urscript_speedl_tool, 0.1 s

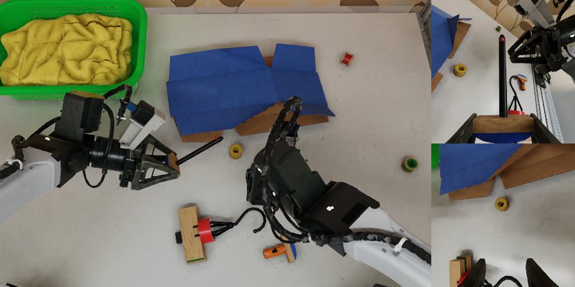R 81 717 241, -28 81 52, 95 31 3, 45. L -89 694 256, 94 34 -5, 15 -55 -82, 57. Camera 834, -1 92 40, 100 1 0

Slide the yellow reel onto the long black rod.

speedl(in_tool([-0.015, 0.020, 0.086, 0.09, 0.14, -0.66]), a=5) # right
rq_move(131) # right
speedl(in_tool([0.000, 0.000, 0.000, -0.01, 0.00, 0.02]), a=5) # left
rq_move(211) # left
